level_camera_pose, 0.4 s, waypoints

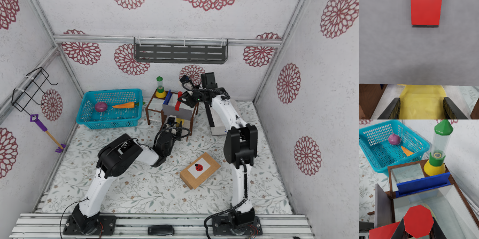R 19 649 684, -74 52 42, 50 0 87, 23. L -7 770 617, 27 2 96, 96 -2 -26, 50. Camera 881, 1 77 64, 100 -2 0
R505662421426552542550500587023 L498692404527502596596498474050

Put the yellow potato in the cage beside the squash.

R505662421426552543550500587006 L500697410527508596596501473050
